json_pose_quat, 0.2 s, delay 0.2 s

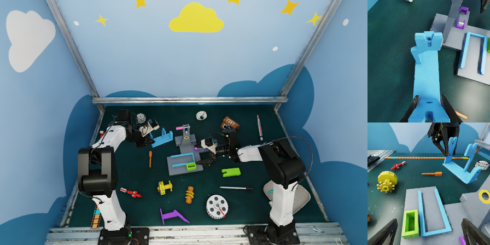R 345 -12 86, 1 96 -28, 100 0 1, 91. L 420 221 110, 31 -58 -76, -89 -46 -1, 28. Camera -112 78 906, 63 -3 -78, -2 -100 2
{"right": {"position": [0.345, -0.012, 0.086], "rotation": [0.420, -0.564, -0.567, -0.430], "gripper": 0.091}, "left": {"position": [0.420, 0.221, 0.110], "rotation": [0.178, 0.799, -0.489, 0.301], "gripper": 0.028}}

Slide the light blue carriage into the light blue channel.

{"right": {"rotation": [0.420, -0.563, -0.567, -0.430]}, "left": {"position": [0.352, 0.236, 0.130], "rotation": [0.215, 0.727, -0.576, 0.306], "gripper": 0.000}}
